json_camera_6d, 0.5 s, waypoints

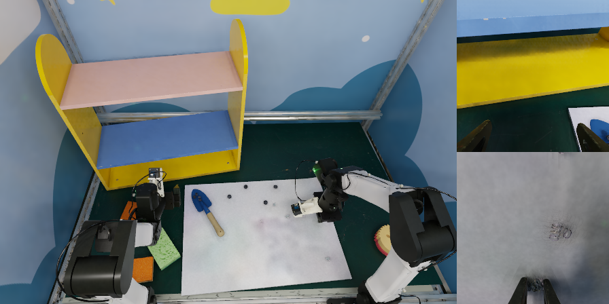R 316 225 931, -2 64 77, -9 -77 63, 15. L -227 123 941, 0 -39 92, 100 -1 -1, 92. Camera 875, 2 -64 -77
{"right": {"position": [0.316, 0.225, 0.931], "rotation": [-0.996, 0.057, -0.068, -0.088, -0.769, 0.633], "gripper": 0.015}, "left": {"position": [-0.227, 0.123, 0.941], "rotation": [-0.010, -0.919, -0.395, 1.000, -0.008, -0.005], "gripper": 0.092}}

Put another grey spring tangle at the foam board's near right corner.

{"right": {"position": [0.317, 0.219, 0.894], "rotation": [-0.996, 0.057, -0.068, -0.088, -0.759, 0.645], "gripper": 0.011}, "left": {"position": [-0.227, 0.123, 0.941], "rotation": [-0.009, -0.919, -0.395, 1.000, -0.008, -0.006], "gripper": 0.092}}
